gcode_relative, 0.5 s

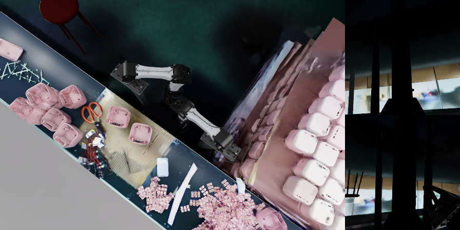R -15 -84 350, 72 35 -60, -45 89 -3, 23. L 87 56 308, 74 -10 -66, 22 97 11, 23. Camera 155 103 1728, -13 -9 -99, -58 81 0

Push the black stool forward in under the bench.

T1 G91 G1 X-0.5 Y-0.1 Z-0.3 A-0.1 B0.1 C0.0 S0.0
T2 G91 G1 X-0.6 Y-0.6 Z-0.2 A-0.2 B0.2 C0.1 S0.0
